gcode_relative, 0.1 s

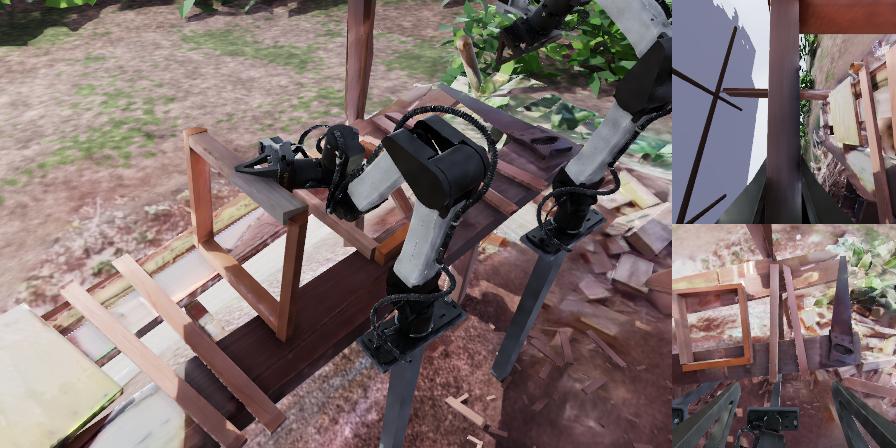R 273 -273 312, 46 1 -89, 2 -100 0, 94. L 307 397 256, 40 91 12, 0 13 -99, 23. Camera -363 667 814, 59 -42 -69, -58 -82 0

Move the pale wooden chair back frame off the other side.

T2 G91 G1 X-1.1 Y0.3 Z-1.9 A-0.1 B0.5 C0.4 S50.4
